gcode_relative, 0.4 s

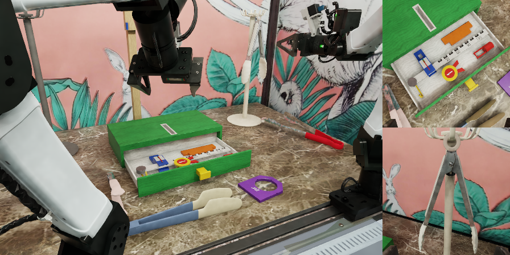R 421 -379 316, 94 33 -1, 33 -94 -1, 79. L 218 99 259, 51 -33 -79, -53 -85 2, 93. Camera -320 291 410, 84 -37 -38, -40 -91 0

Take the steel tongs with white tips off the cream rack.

T1 G91 G1 X20.0 Y6.8 Z0.0 A0.1 B-0.3 C0.1 S77.9
T2 G91 G1 X0.0 Y0.0 Z0.0 A0.0 B0.0 C0.0 S93.1
